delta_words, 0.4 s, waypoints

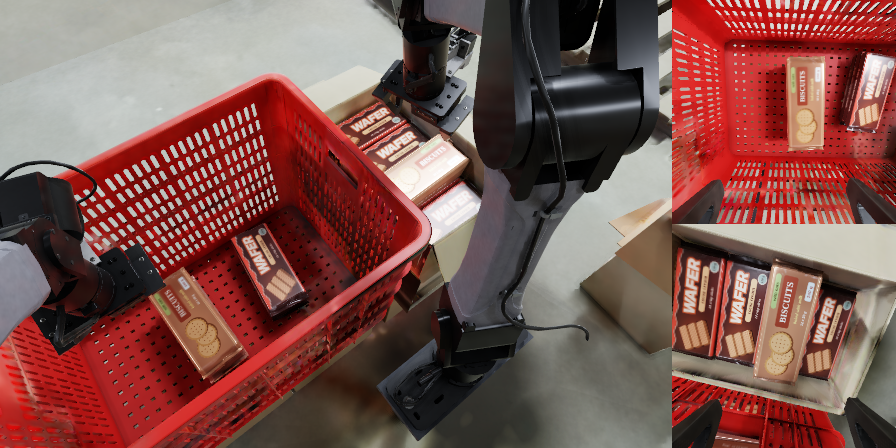R 136 513 485, 16 97 17, 78 -2 -63, 92. L -298 555 197, -15 97 20, 78 -1 62, 92. Camera 911, 0 87 50, 100 0 0

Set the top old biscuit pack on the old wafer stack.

R right 18 down 109 away 20 tipnear 1 cw 13 tipleft 2 L right 26 down 134 away 50 tipnear 4 ccw 2 tipright 2
